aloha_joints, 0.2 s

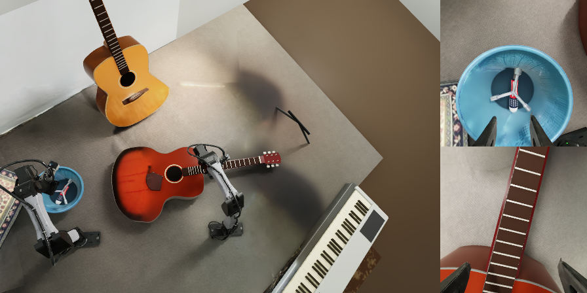R joints 26 111 106 -89 23 95, 344 -305 173, 11 -37 -92, -93 -37 4, 92. L joints 27 82 82 -78 15 47, 270 490 211, 31 -13 -94, -37 -93 1, 34. Camera 7 0 1664, 29 -22 -93, -6 -98 21
[0.474, 1.429, 1.430, -1.353, 0.266, 0.820, 0.37, 0.452, 1.943, 1.848, -1.551, 0.404, 1.654, 1.00]

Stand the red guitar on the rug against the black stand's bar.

[0.474, 1.430, 1.432, -1.354, 0.265, 0.820, 0.38, 0.471, 2.018, 1.918, -1.582, 0.405, 1.804, 1.00]
